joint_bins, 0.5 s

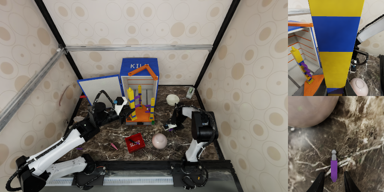R joints 0 102 55 -49 -13 -112, 264 -261 16, -9 24 -97, 94 35 0, 31. L joints -43 57 50 -3 16 4, 236 30 342, 51 -84 -16, -86 -52 -1, 22. Camera -145 -36 907, 64 0 -77, -1 -100 0

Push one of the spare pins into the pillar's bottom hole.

128 121 130 122 128 127 0 128 128 128 128 128 128 0
